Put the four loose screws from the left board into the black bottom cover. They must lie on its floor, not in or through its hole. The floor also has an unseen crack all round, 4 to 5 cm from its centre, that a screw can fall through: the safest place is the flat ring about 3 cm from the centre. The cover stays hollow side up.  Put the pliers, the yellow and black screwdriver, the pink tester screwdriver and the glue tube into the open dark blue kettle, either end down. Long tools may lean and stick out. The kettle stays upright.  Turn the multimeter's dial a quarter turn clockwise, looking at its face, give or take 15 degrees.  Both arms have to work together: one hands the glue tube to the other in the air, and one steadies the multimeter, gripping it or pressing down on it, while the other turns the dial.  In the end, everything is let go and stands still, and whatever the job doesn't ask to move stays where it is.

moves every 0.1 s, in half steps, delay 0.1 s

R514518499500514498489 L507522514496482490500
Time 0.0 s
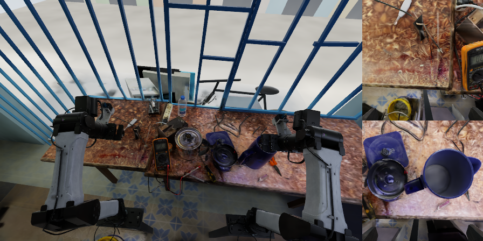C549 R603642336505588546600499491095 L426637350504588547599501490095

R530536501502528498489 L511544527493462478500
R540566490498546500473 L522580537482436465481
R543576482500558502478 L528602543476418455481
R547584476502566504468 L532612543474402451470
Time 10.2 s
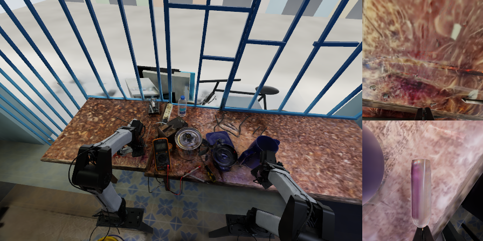C549 R617709318534593515545498411003 L440704353508599509482493598004

hold
R475486471493502516498 L499488488500506506497
R449470444486502533498 L499476474498510510497
R429434445490500543498 L516462453499532516497
R418406454498498544498 L533452438499550524497
R406388468504486544498 L560454423497578528497
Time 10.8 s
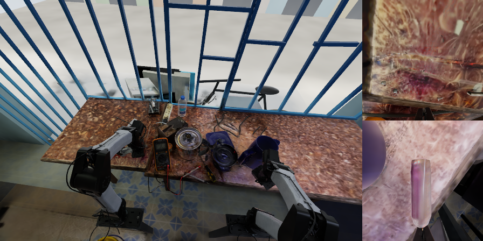C549 R611699316523596515546503411003 L443700349505599509494491599004

R397382475506474544498 L576460416498594532497
R387378487510460542498 L590470414500606532497
R384376498514450537498 L598474415504610532497
R386370509520444533498 L606478421509612530497
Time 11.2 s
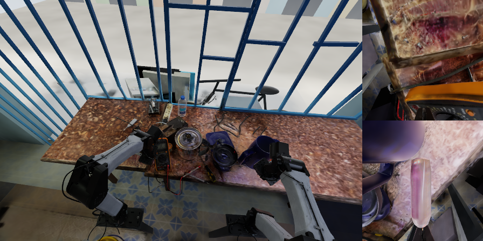C549 R598677319505596528557520420003 L462694338498600509548493587004

R393366515523442529498 L611482427513612525497
R397362519527440527498 L623482436519612519497
R401364521529438523498 L637480443525612515497
R405370519531438521498 L652484459529608511497
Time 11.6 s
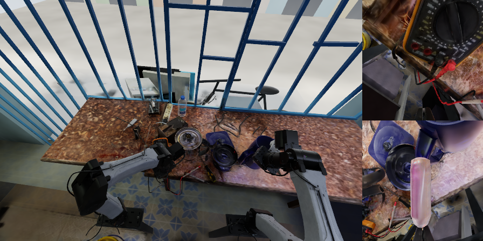C549 R585652326487589544573539444003 L485692324497599516591496542004

R407372517533440516498 L661490472530604507497
R414386510533444514498 L666488500532594502497
R422396508531450513498 L671484520534586496497
R438418503525458511498 L676480548538576490497
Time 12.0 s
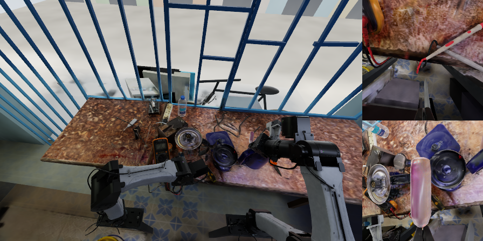C549 R573631331471578556582550473003 L513691318505597525600497491004

R446430505520464507498 L681478565539570486497
R462460498512474505498 L682476583541564482497
R472482493506482506498 L687474593541560480497
R480496491502486506498 L681476603543554478497
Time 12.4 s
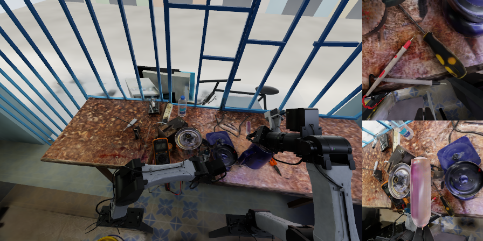C549 R569623333464572559584553487003 L544689327524591535589494454004

R482498491500488506498 L676476612543550476497
R484498493500490506498 L658482621543544476497
R484498493500490506498 L646486623543542476497
R488498495500492504498 L628490614541536476497
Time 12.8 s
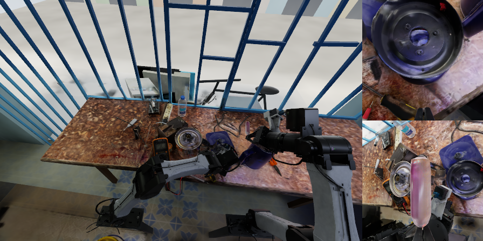C549 R568623332462572558584554489003 L564689341538583542578496437004

R492500496500494504498 L615492607539532478497
R494500496 L594496590533526480497
L580498578531522480497
L555510553523516485497
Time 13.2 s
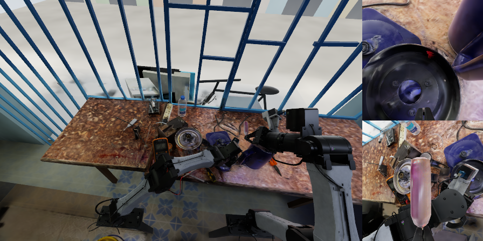C549 R566622332458571557583555492003 L577693354549574547568501427004

L542518540517510487497
L531522525512506489497
L525528517508504492497
L519518515508502492497
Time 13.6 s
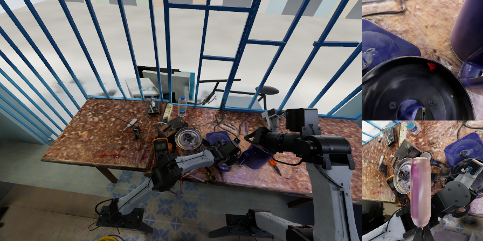C549 R566623332458571556583555491003 L579697356551572547565504424004

L517512515506500492497
L515508515506500492497
L517504515506500490497
L517504515506500492497
